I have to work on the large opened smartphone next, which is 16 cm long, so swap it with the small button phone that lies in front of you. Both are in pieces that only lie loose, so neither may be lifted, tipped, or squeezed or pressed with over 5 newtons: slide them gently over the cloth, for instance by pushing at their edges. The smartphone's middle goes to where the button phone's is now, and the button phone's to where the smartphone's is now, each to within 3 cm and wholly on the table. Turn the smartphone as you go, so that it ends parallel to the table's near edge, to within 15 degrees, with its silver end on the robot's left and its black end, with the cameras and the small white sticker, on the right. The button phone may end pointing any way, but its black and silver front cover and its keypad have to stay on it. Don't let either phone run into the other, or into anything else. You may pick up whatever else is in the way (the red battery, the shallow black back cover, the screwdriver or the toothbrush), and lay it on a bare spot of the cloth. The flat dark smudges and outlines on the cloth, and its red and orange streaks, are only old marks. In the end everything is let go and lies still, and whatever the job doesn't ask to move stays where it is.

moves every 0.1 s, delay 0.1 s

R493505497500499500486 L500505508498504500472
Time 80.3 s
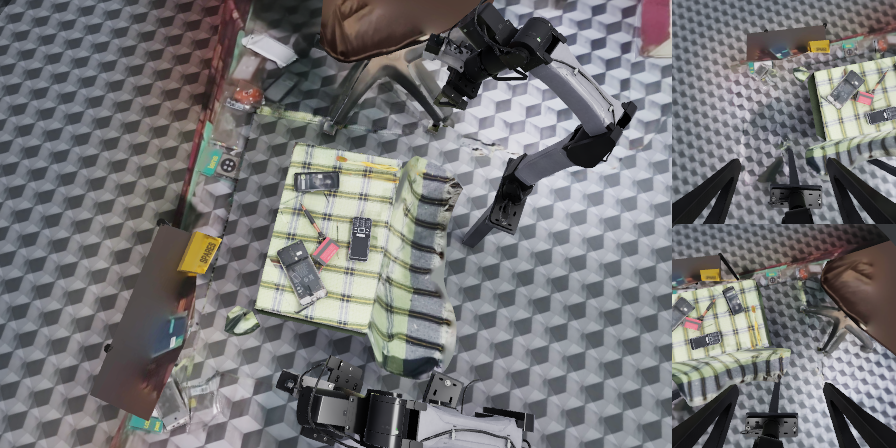C572 R557745412455587518539501592092 L487745249456588517538500593092

R487509495500499499486 L500509515496508499472
R475518491499498498492 L499518529492515499485
R464523488500497498500 L497523538489521499500
R453531485500497497500 L495532550486528499500
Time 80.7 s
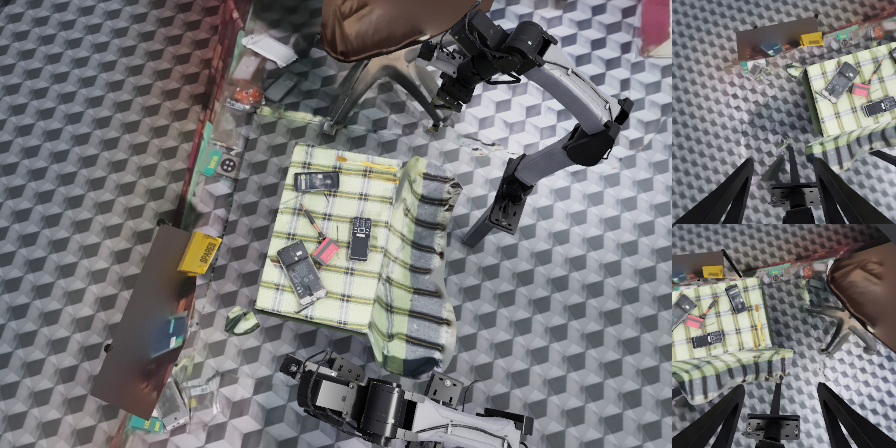C572 R554747410455588516537502593079 L489748254460590519545501589065

R445535484500497497500 L493536556485532500500
R439537483500497498500 L492538561485536501500
R437538484501498499500 L491539563485538502500
R436538483501498499500 L491539565486539502500
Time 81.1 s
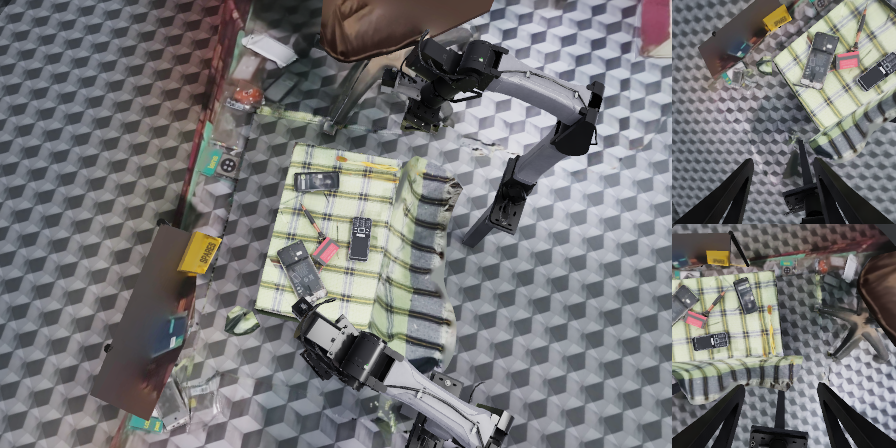C572 R536761402461592509528502596079 L490761276473595518576510564065

R435537482501497500500 L492539566487540502500
R434536481501497500500 L492538567490542501500
R432531481501496501500 L491533569492543502500
R429526481501496503500 L490529571496544502500
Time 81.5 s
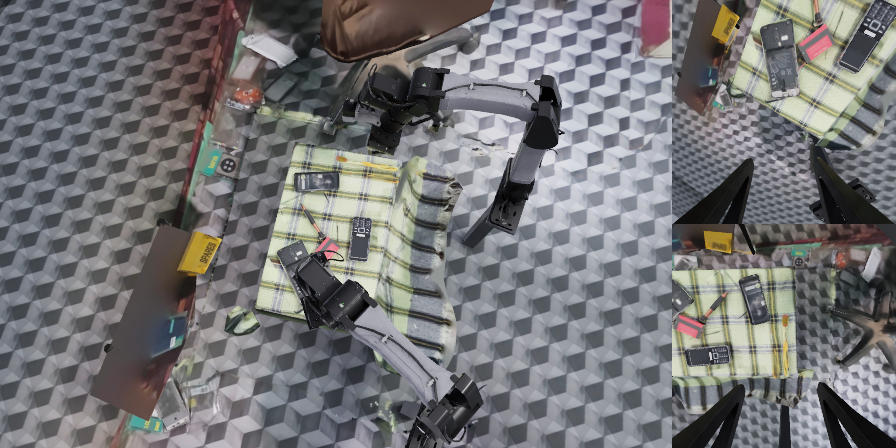C572 R520777396467594506522502597079 L491776294484598513595512530065

R430526480500495503500 L493529573497545501500
R433529479500495502500 L496531573498546500500
R435531478499495500500 L500533573499546498500
R447534480500493498500 L503536561498543495500
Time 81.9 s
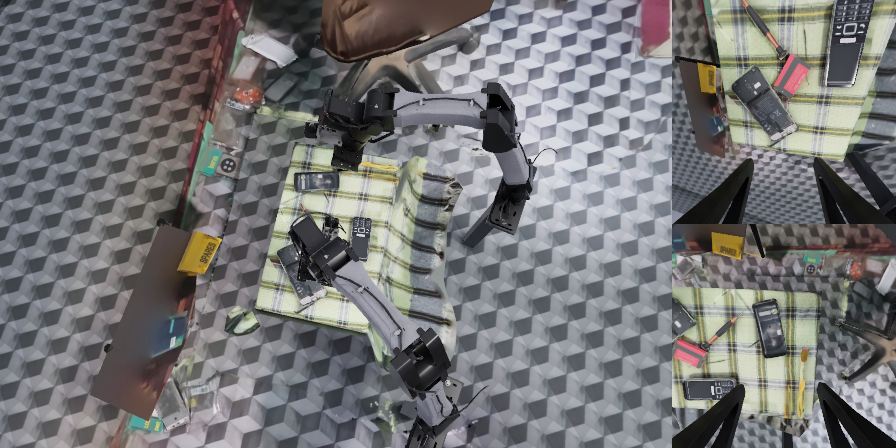C572 R496791389468595503515502599079 L488790319490599512597512481065

R461537483500491496500 L505539549496539494500
R484538488501490492500 L507539526494531492500
R496536492502488490500 L511538508491525491500
R502529493502489491500 L512531497491518490500
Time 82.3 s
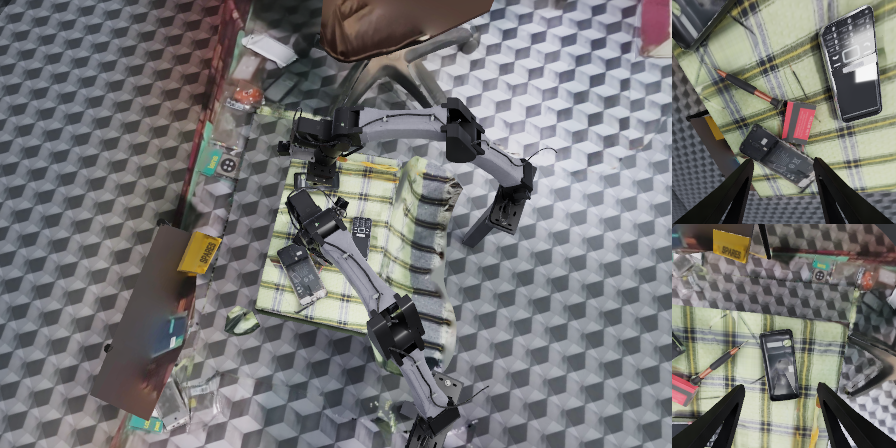C572 R483803385470595501508501600079 L486803335496599512585510448065

R504524493502489492500 L511524496492515491500
R504514493501492494500 L510514495494510492500
R503506493500494496500 L511507494496507493500
R503501494500496497500 L512502494497504494500
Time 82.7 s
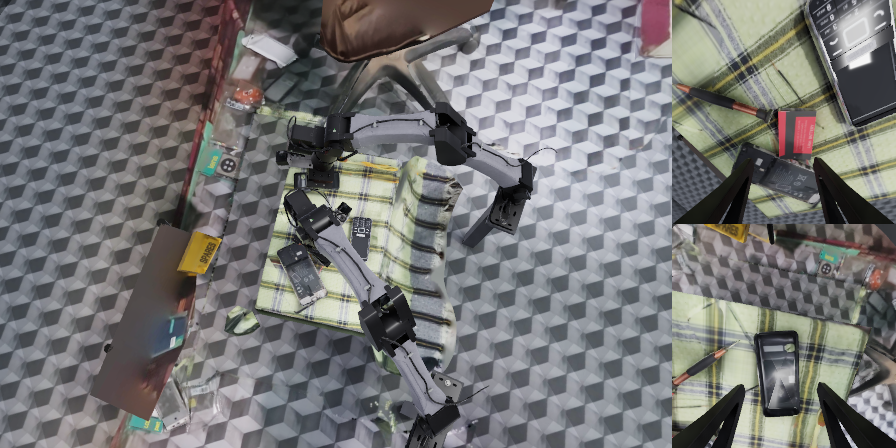C572 R483811385475597501502499600079 L487811336500600507578504438065

R503500494500496497500 L511501494497503494500
R503501494500497497500 L511501494497502494500
R503501494500497497500 L510501494497502494500
R504503494499498497500 L509501495498501495500
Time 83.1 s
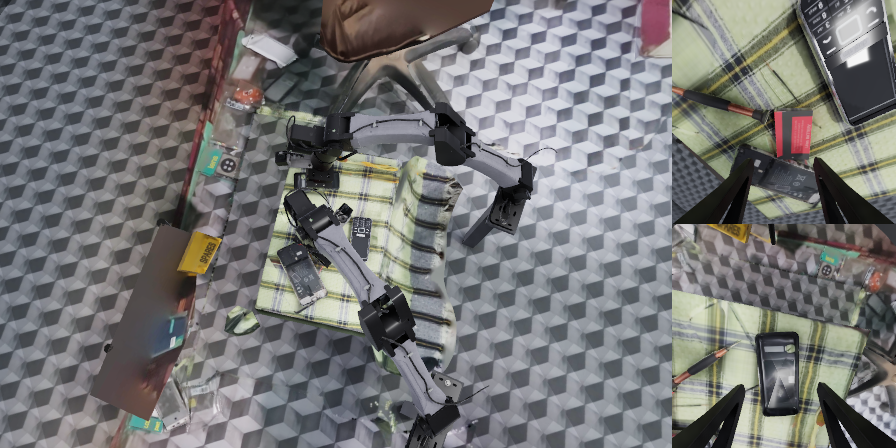C572 R482810385475597501500499600079 L487811335501600506577503436065

R504504496499498497500 L507502497498501496500
R503503498 L505503498498500497500
L502503499
L501501499
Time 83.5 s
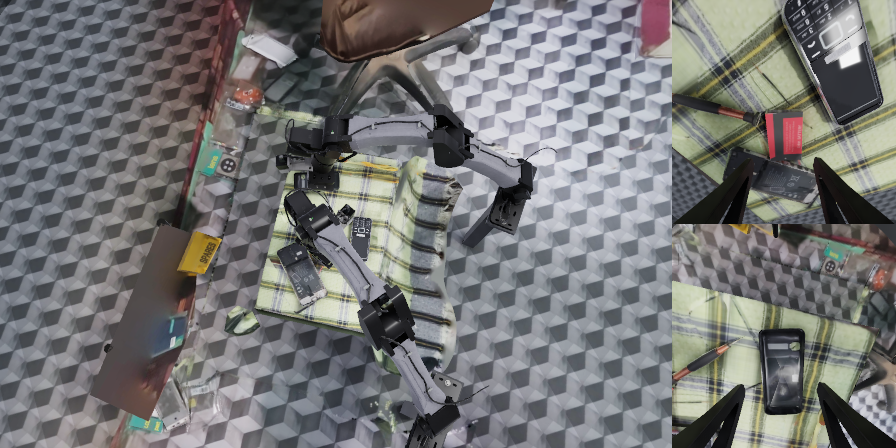C572 R483811384478597501498499600079 L489811334506600504576498436065

hold
R499498499
hold
hold
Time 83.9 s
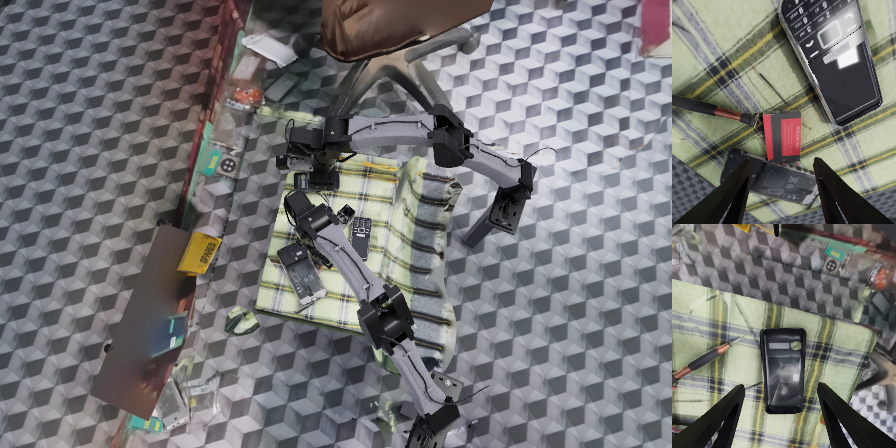C572 R484811384478598500498499600079 L489811334507600503576497436065

hold
R495506504500503503500 L498506505502497502500
R492512508501506505500 L497514509504495503500
R494513508501506504500 L496514509504495503500
R496515509501506503500 L496513510504496503500
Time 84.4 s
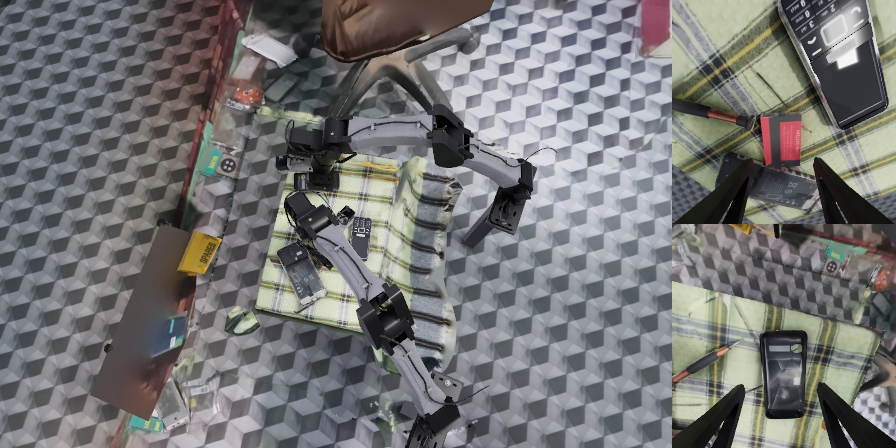C572 R483813384477597500498500600079 L490814334507600502577496437065

R495513509501506503500 L495509512505497504500
R496511508501505503500 L497509509504497503500
R499513507501505501500 L499511506503497502500
R500514507501504501500 L498509506503498502500
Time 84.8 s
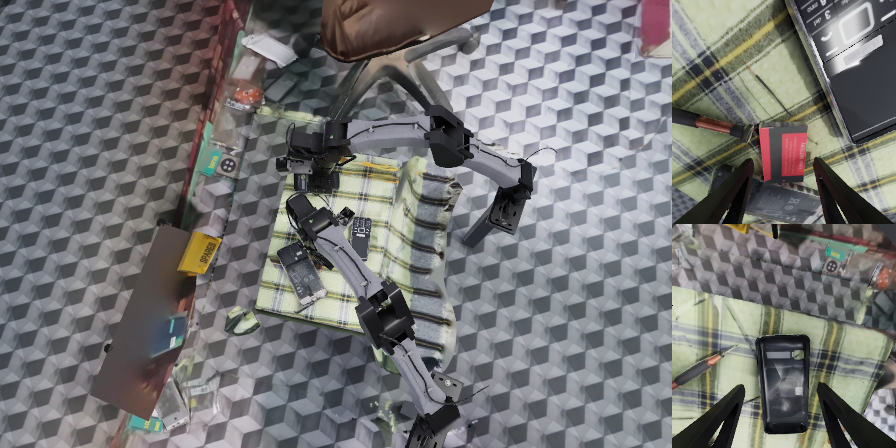C572 R482816384476597500500500600079 L490817335506600504578497438065

R501515507501504500500 L498508506503498502500
R502515507501504500500 L497507506503498502500
R502510505501502499500 L499505504502500502500
R504508503501500498500 L500503501501501501500
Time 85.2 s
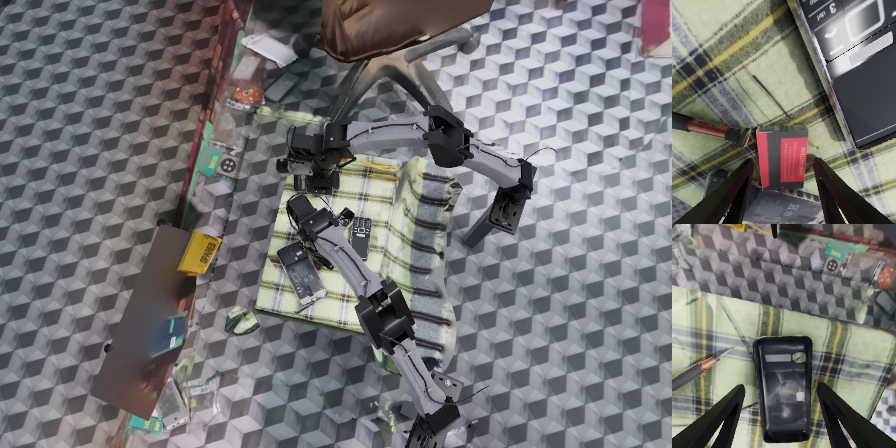C572 R482818384476597500500500600079 L490819335506600503579497438064

R506505501501499497500 L501501500500503500500
R506504501501499497500 L501501501
R505504502
R504504503
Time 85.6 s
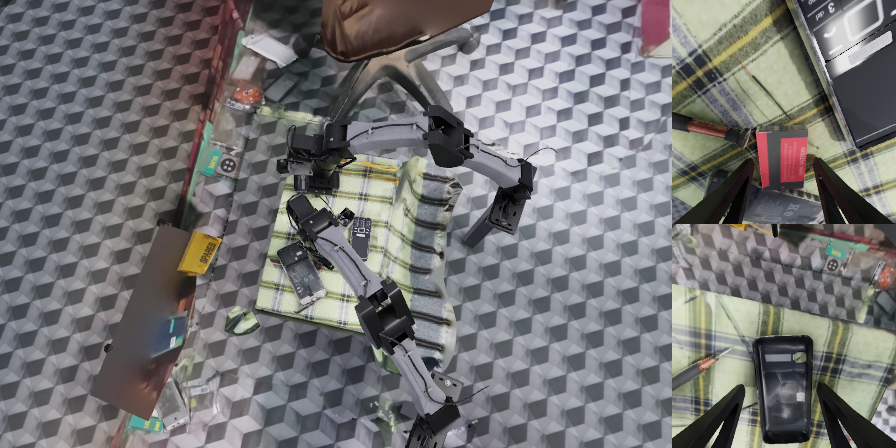C572 R483818384476597500500500600079 L490819335506600503578497438064

R503504504
R503504504
R502504503
R502504503
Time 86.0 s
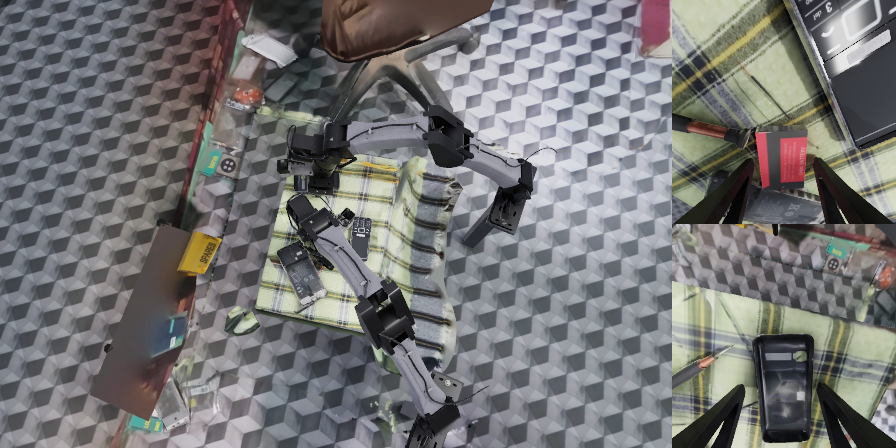C572 R483818383476597500499500600079 L490819335506600503578497437064

R502503503
R502502503
R501501502
hold
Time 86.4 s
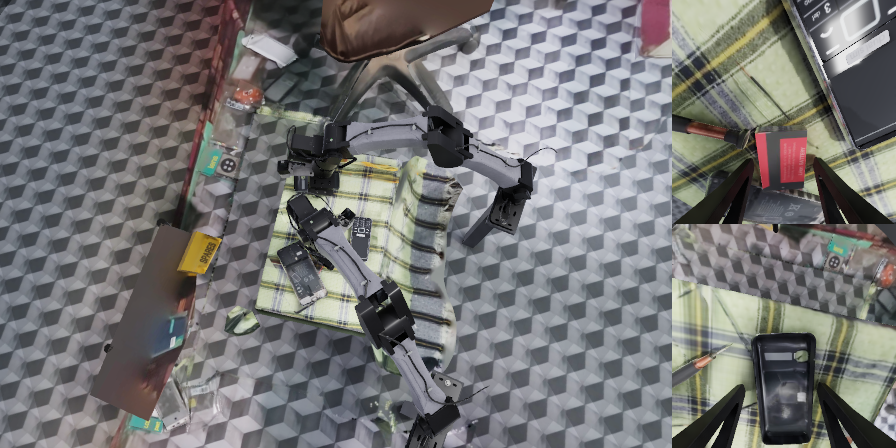C572 R483819383477597500499500600079 L490819335506600503577497437064

R500500501501500500469 L500501501500500501471
R500500501500500500469 L500501501500500501471
R500500501500500500484 L502500498499500500484
R500500501500500500494 L502500497
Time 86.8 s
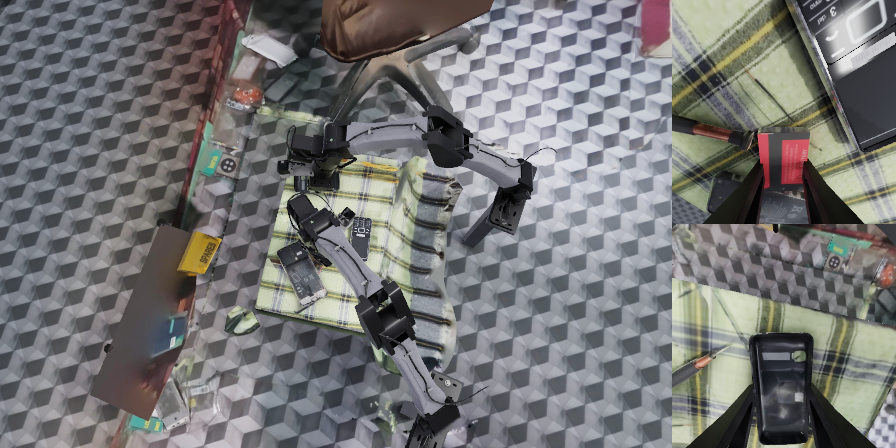C572 R483819383477597500499500600054 L490819335505600505577499436038

R500500500500500500494 L502500497
R500500500500500500494 L502500497
R501494500500500500504 L502494496499500499507
R503487500 L503487495
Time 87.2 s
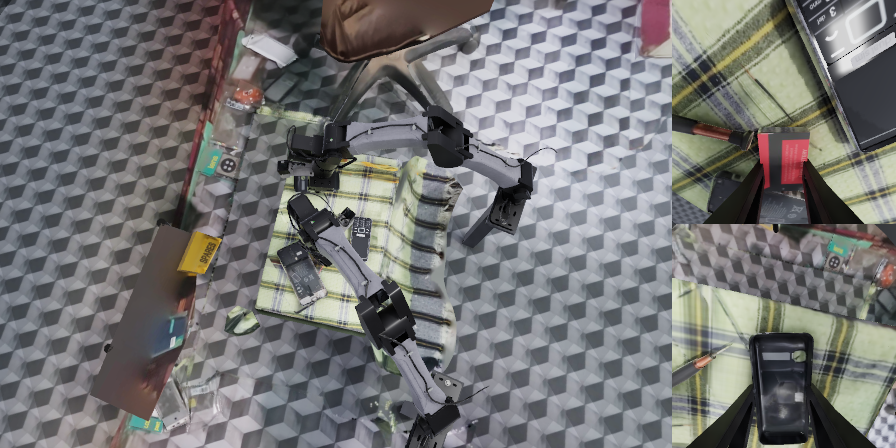C572 R483819383477597500499500600054 L490819335505600505577499436038

R505475500 L504475493
R506463499 L506463491
R506450499 L505450491
R505441500500500503500 L502438494
R505450500500500503500 L498441499505499503500
